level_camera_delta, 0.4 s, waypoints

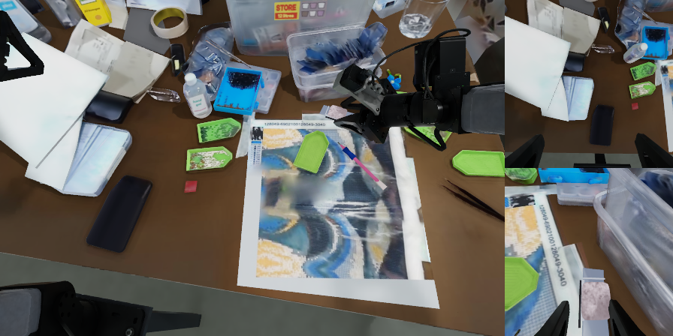R 145 519 369, -66 62 42, 42 -16 89, 40. L -322 246 271, 7 90 44, 99 0 -15, 92. Camera 540, -7 90 44, 100 8 0

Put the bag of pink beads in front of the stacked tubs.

R547394431470521490540 L500500500
